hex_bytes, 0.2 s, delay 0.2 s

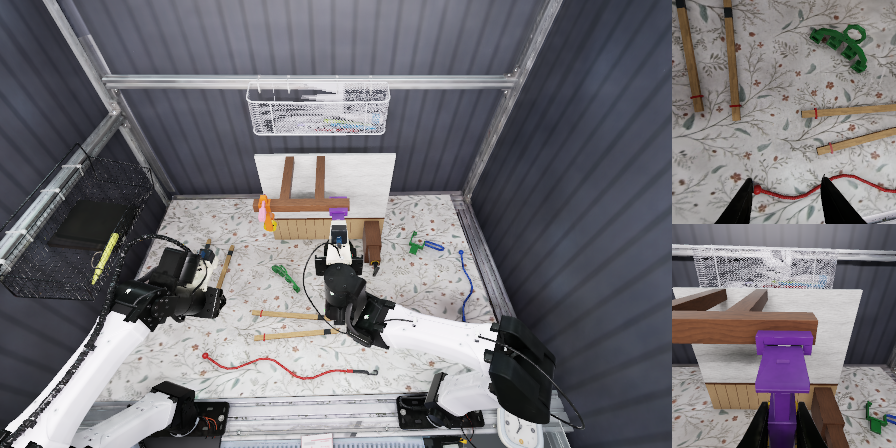R 5 574 444, -1 1 100, 100 0 1, 18. L -301 710 347, 12 89 44, 99 -5 -15, 44. Camera 891, 0 77 64, 100 0 0

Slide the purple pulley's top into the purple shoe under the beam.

7F87FD81F800800800FFF800800800800800800838
